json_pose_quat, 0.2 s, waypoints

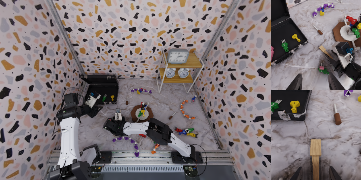R 287 173 34, 86 5 -51, 6 -100 0, 38. L 256 288 238, 61 -45 -65, -59 -80 0, 43. Camera -129 62 879, 64 -2 -77, 0 -100 2
{"right": {"position": [0.287, 0.173, 0.034], "rotation": [0.016, -0.868, -0.024, -0.496], "gripper": 0.038}, "left": {"position": [0.256, 0.288, 0.238], "rotation": [0.129, 0.862, -0.285, 0.398], "gripper": 0.043}}

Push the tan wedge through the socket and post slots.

{"right": {"position": [0.287, 0.172, 0.034], "rotation": [0.011, -0.865, -0.020, -0.502], "gripper": 0.039}}
